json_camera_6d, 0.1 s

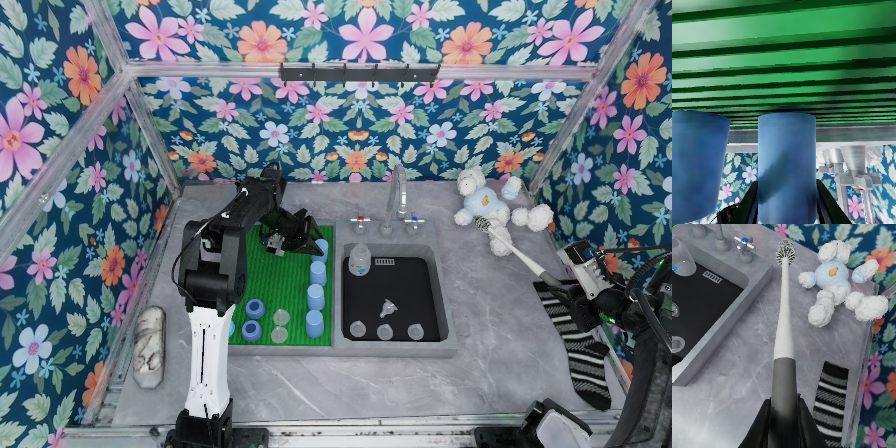R 429 122 699, -22 -13 97, 88 -46 14, 19. L -42 55 927, 71 49 50, 9 -77 63, 38. Camera 856, 1 -63 -77
{"right": {"position": [0.429, 0.122, 0.699], "rotation": [-0.427, -0.879, -0.213, 0.878, -0.459, 0.135], "gripper": 0.019}, "left": {"position": [-0.042, 0.055, 0.927], "rotation": [-0.698, 0.403, 0.592, 0.091, -0.770, 0.632], "gripper": 0.038}}

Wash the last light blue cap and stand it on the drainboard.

{"right": {"position": [0.428, 0.122, 0.700], "rotation": [-0.426, -0.880, -0.212, 0.878, -0.458, 0.137], "gripper": 0.000}, "left": {"position": [-0.043, 0.057, 0.927], "rotation": [-0.711, 0.393, 0.584, 0.096, -0.768, 0.633], "gripper": 0.028}}
